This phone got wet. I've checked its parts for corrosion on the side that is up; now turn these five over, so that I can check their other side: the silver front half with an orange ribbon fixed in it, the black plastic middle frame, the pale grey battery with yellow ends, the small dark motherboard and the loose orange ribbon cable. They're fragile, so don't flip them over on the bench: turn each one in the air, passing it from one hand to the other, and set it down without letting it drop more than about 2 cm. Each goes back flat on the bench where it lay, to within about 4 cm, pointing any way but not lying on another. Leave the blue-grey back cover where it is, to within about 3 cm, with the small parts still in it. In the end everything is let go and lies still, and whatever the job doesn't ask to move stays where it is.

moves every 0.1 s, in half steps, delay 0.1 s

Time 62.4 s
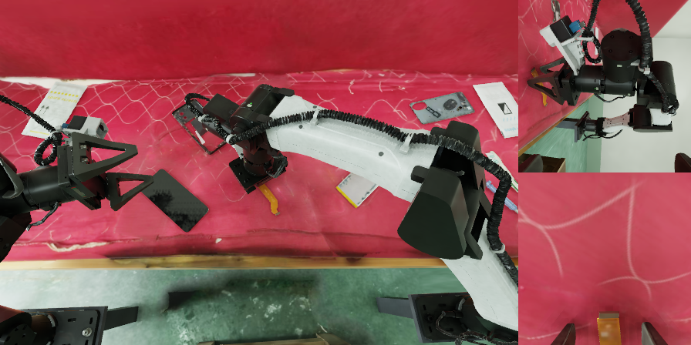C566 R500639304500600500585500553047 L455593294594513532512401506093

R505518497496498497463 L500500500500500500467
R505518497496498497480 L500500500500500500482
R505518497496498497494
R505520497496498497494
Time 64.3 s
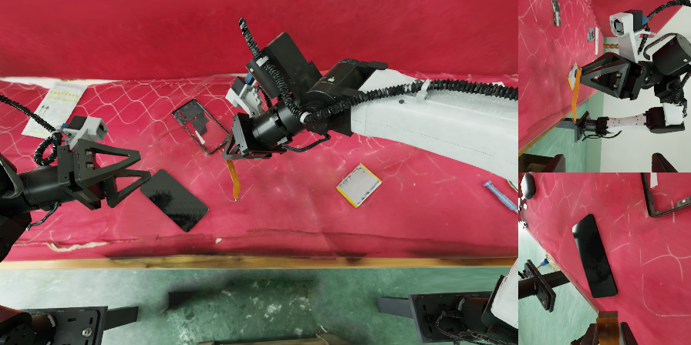C566 R484609306428569494564570531016 L455593294594513532512401506061

R458350509498498601500 L505502507500496500500
R471356503499498597500 L509504516500494498500
R478386500496498589500 L519506520502492498500
R484412501493500582500 L526506523502490498500
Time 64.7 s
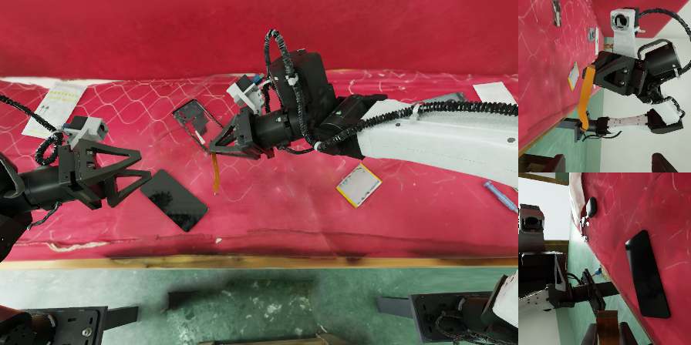C566 R478603307408538493536591518016 L455594294594514532512401507061

R491418496494500580500 L537498521505490497500
R496434489491498576500 L539492523507490497500
R502450490490502567500 L534490524507490497500
R507448495491506563500 L530486526507492495500
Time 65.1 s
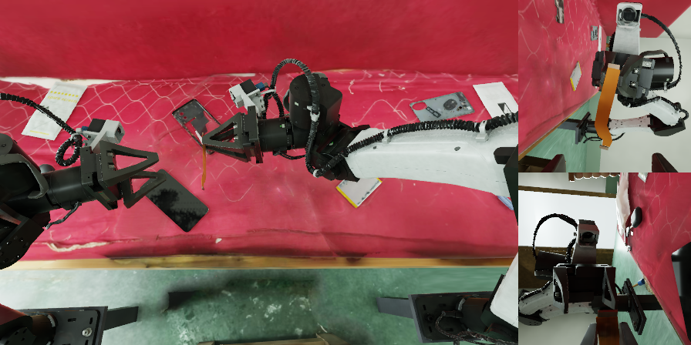C566 R476599307400508495508599507016 L461597294594515531513401508061

R507438495498506557500 L522482526507492495500
R503438492501504549500 L518480524507492495500
R505468493501502527500 L510482512507496497500
R509502494501500506500 L506488503504498499500
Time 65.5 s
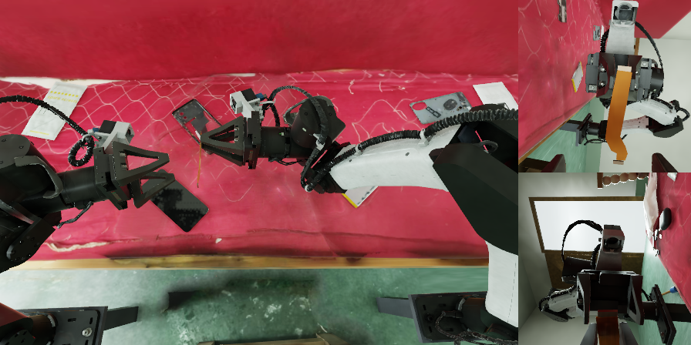C566 R475598307401490497490599499016 L464599295594516531514401509061

R511504496 L503488505
R511502498 L503488505
R511500496506502503500 L503488505
R511500496506502503500 L503488505
